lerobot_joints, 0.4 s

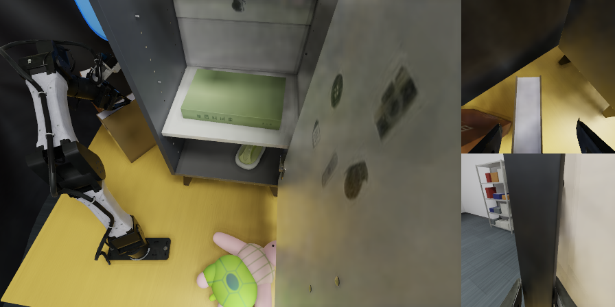R joints 175 44 79 -35 59 1, -149 -153 488, -45 90 -1, 90 45 0, 28. L joints 21 106 123 -83 38 57, 405 361 309, 52 -45 -73, -67 -74 -3, 71. Camera -165 -6 834, 55 2 -84, 0 -100 -2
{"right_j1.pos": 174.7, "right_j2.pos": 44.4, "right_j3.pos": 78.7, "right_j4.pos": -35.3, "right_j5.pos": 58.8, "right_j6.pos": 0.9, "right_grip.pos": 31, "left_j1.pos": 21.5, "left_j2.pos": 106.1, "left_j3.pos": 122.8, "left_j4.pos": -83.4, "left_j5.pos": 38.1, "left_j6.pos": 56.7, "left_grip.pos": 77}

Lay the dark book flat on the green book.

{"right_j1.pos": 175.3, "right_j2.pos": 44.5, "right_j3.pos": 78.0, "right_j4.pos": -34.9, "right_j5.pos": 59.8, "right_j6.pos": 0.5, "right_grip.pos": 0, "left_j1.pos": 20.0, "left_j2.pos": 111.0, "left_j3.pos": 127.6, "left_j4.pos": -83.5, "left_j5.pos": 38.0, "left_j6.pos": 54.0, "left_grip.pos": 79}
